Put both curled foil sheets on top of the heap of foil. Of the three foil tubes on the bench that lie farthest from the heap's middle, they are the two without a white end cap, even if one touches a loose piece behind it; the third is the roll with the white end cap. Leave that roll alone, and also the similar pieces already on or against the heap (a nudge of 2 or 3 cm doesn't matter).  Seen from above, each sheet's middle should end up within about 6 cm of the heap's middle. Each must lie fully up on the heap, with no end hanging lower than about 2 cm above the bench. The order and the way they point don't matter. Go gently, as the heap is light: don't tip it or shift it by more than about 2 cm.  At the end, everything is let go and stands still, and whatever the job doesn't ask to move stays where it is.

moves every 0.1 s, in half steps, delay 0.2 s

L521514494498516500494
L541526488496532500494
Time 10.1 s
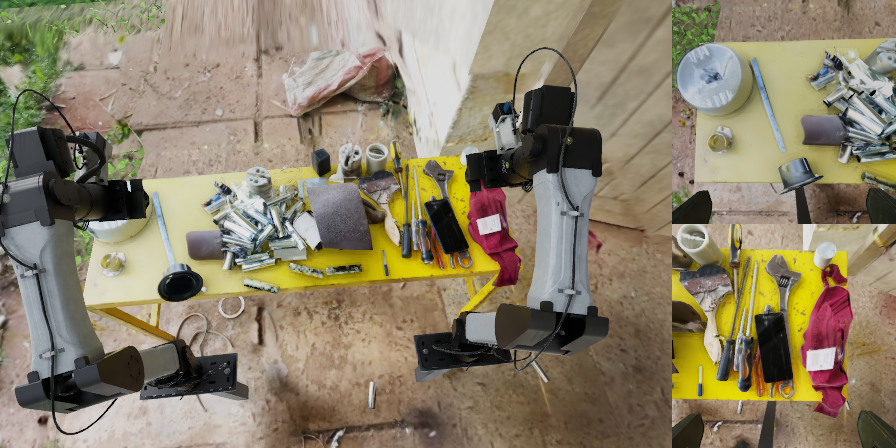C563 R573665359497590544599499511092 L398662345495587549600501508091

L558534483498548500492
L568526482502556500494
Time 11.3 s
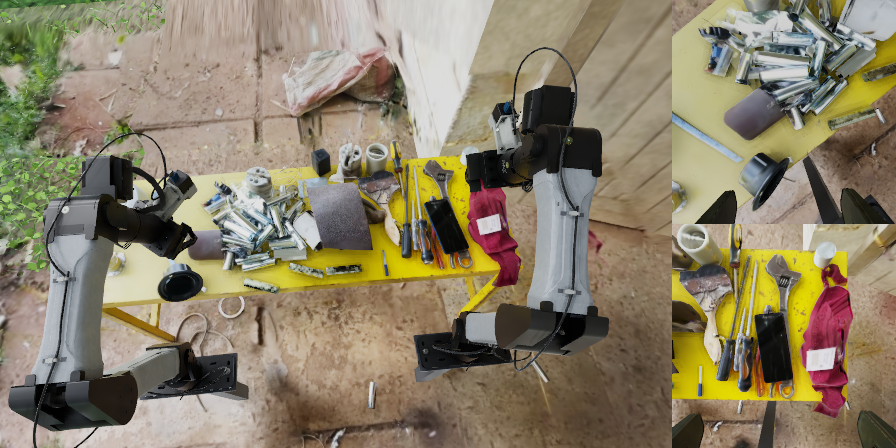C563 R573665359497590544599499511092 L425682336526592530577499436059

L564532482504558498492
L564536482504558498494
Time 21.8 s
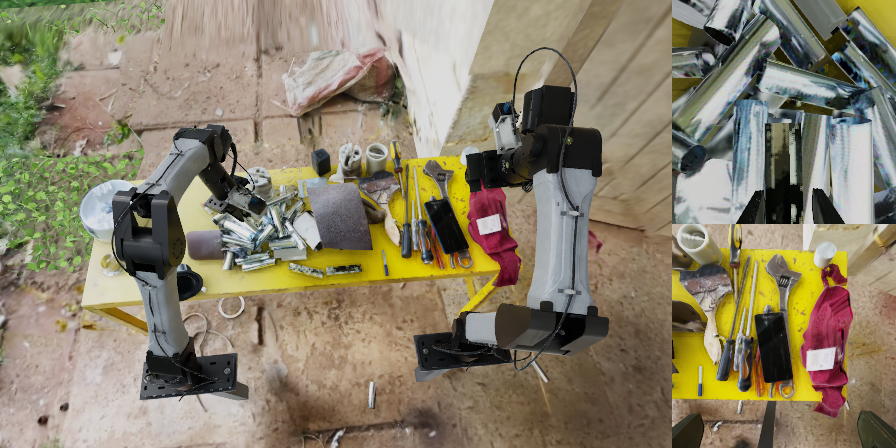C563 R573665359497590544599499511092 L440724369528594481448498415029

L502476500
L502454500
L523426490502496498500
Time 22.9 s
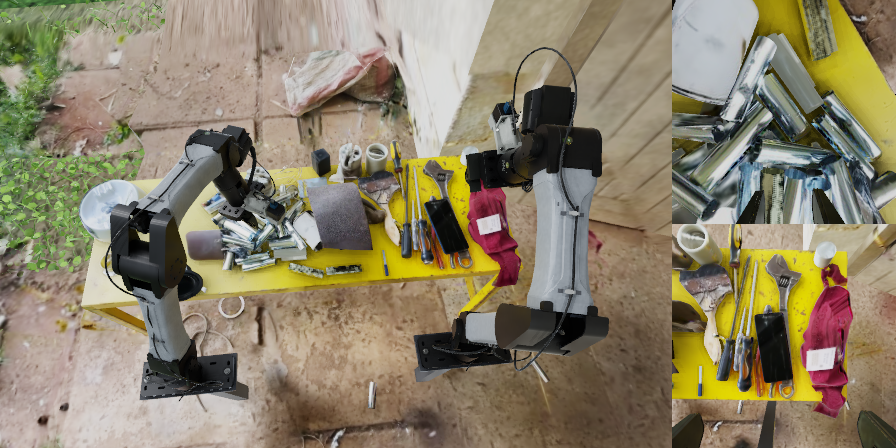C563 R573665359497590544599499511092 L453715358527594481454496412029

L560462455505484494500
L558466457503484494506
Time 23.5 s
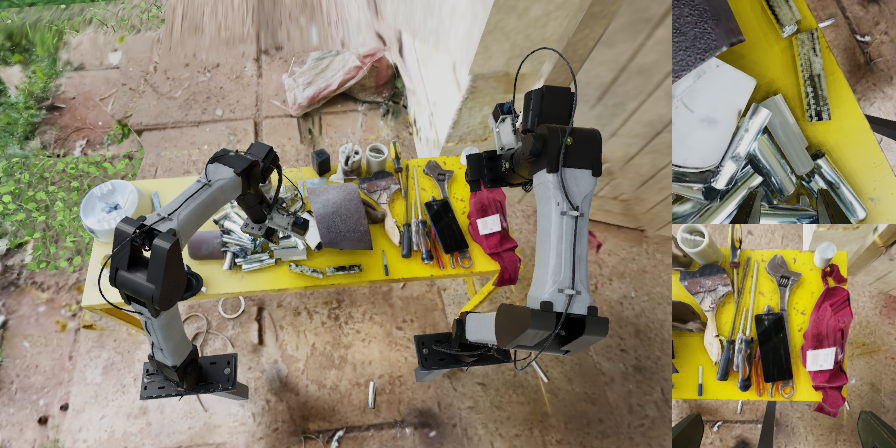C563 R573665359497590544599499511092 L469715346528595484460497408035

L552490460500482496500
L554496457500484496500
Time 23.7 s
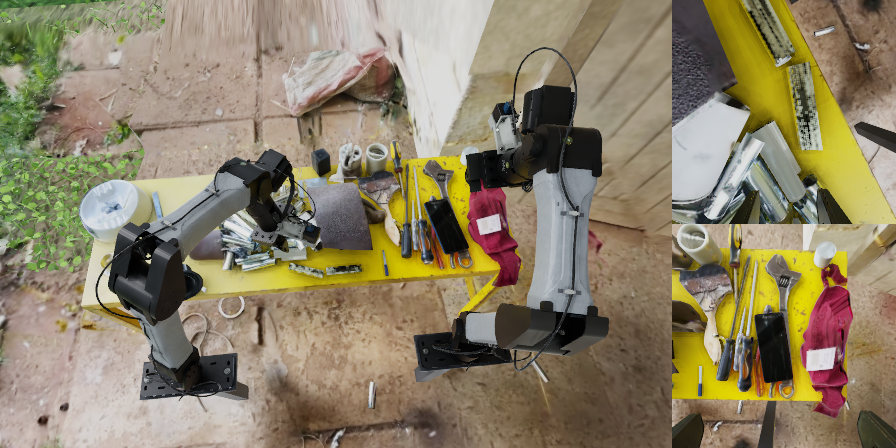C563 R573665359497590544599499511092 L471715344529595485462497407035

L546492458500486496500
L529482472502488496500
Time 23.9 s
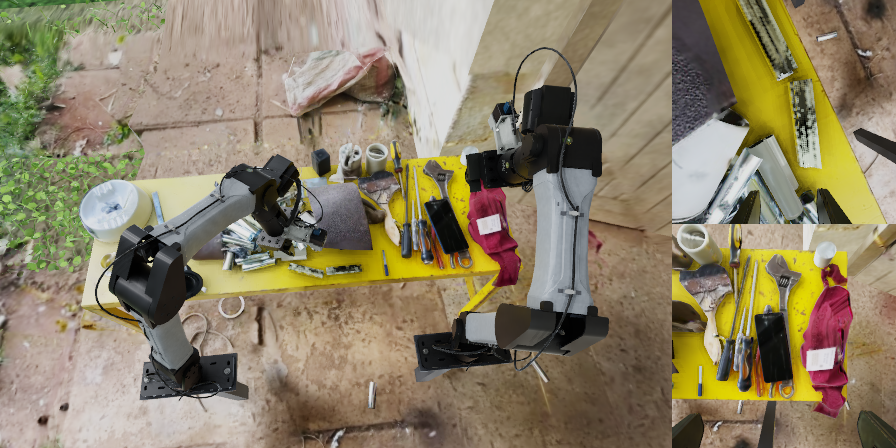C563 R573665359497590544599499511092 L476717341529595485464496407035

L520486484504488496500
L515492489507490495500
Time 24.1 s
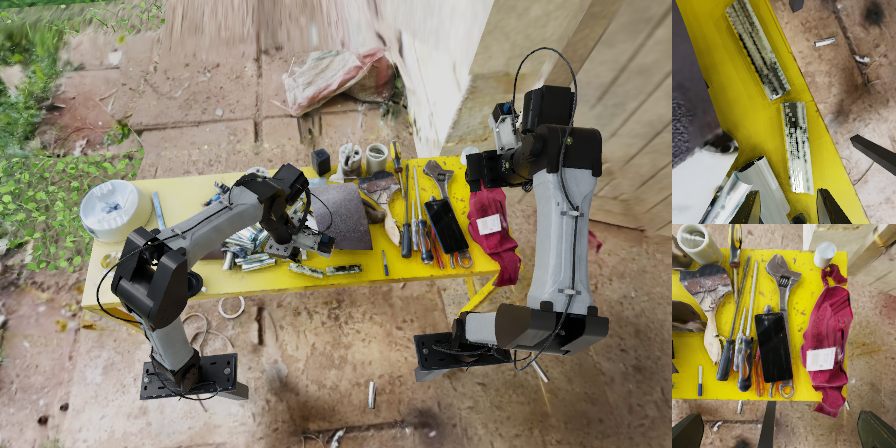C563 R573665359497590544599499511092 L478718338529595485466495406035

L513496489504492496500
L511492489504494496500
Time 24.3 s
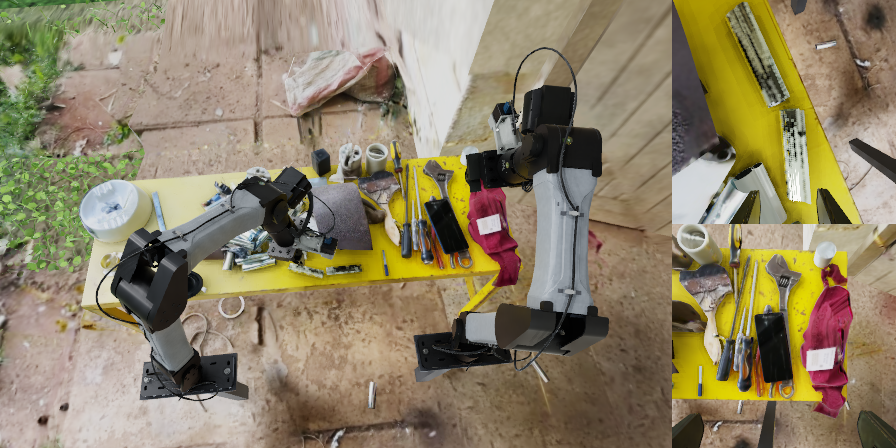C563 R573665359497590544599499511092 L479720337530594486469496405035

L511490493504496496500
L511492491504496496500
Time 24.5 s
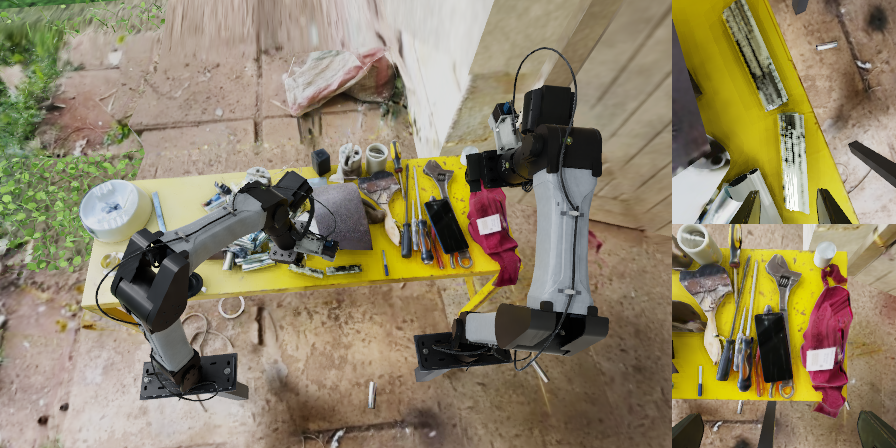C563 R573665359497590544599499511092 L480722337530594486470496405035

L511492493504496496500
L511494491504496496500
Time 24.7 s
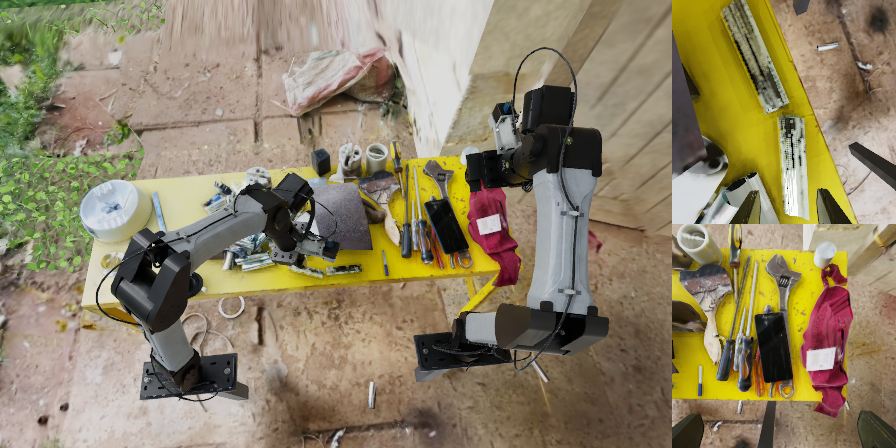C563 R573665359497590544599499511092 L480723337530594487470496405035

L511488493504496496500
L509484493
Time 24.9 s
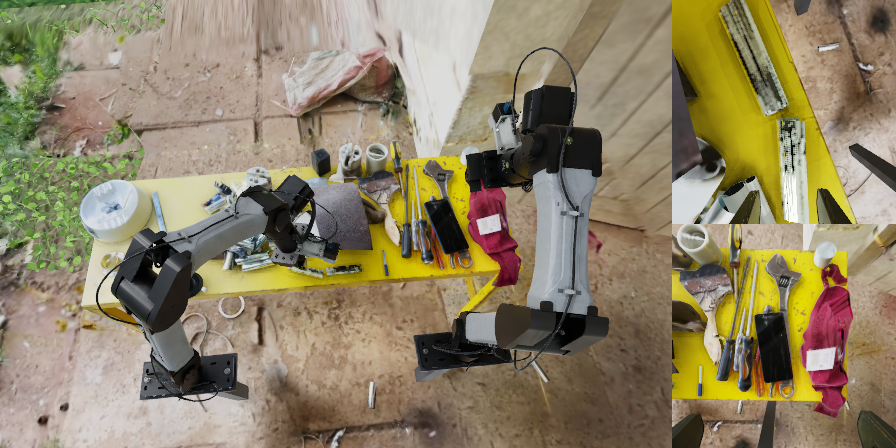C563 R573665359497590544599499511092 L480724336531594487471496404035

L508480497
L508478497
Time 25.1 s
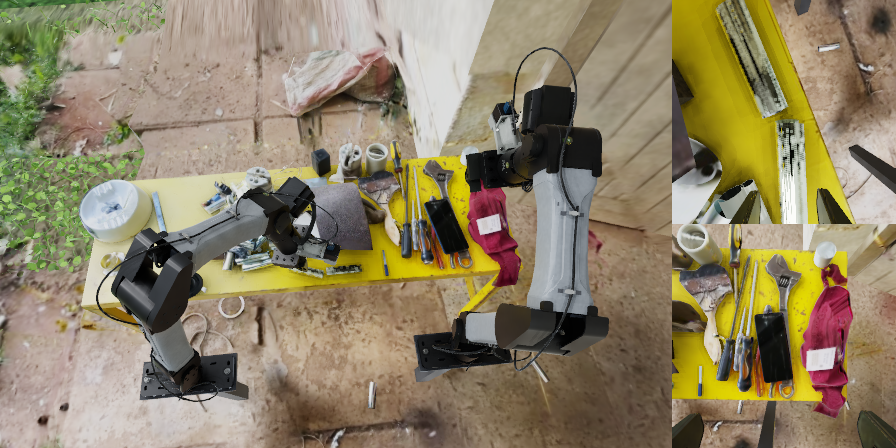C563 R573665359497590544599499511092 L480724336530594487471496404035

L508478497
L508478497
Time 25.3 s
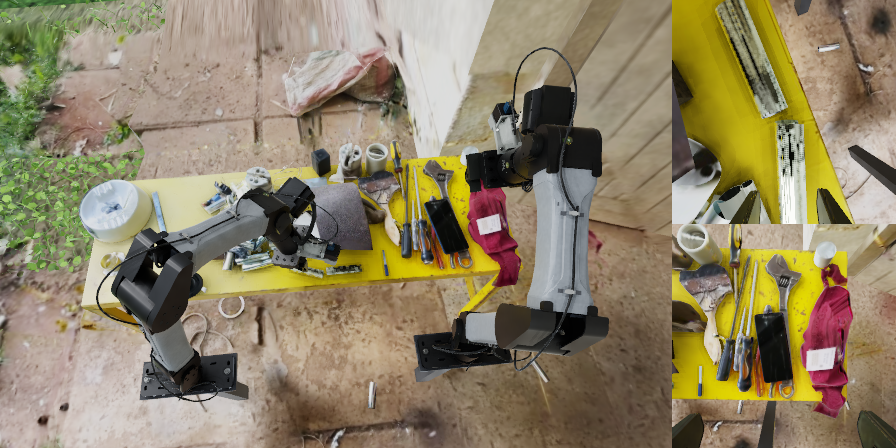C563 R573665359497590544599499511092 L480724336530594487472496404035

L506480499
L504484500
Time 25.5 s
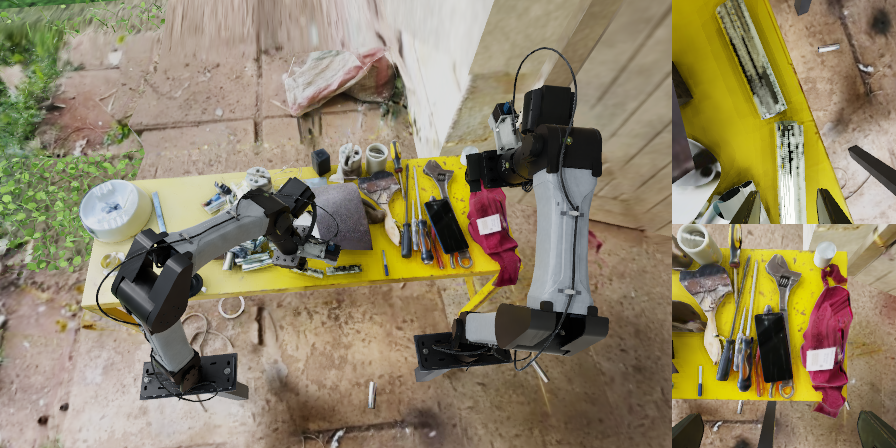C563 R573665359497590544599499511092 L481723336531594488472497404035

L502492500
hold
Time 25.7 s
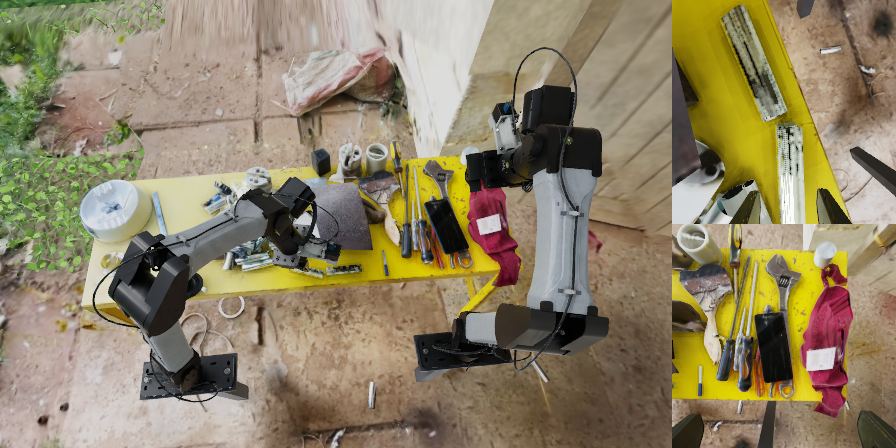C563 R573665359497590544599499511092 L481722336532594489472498404035

hold
hold
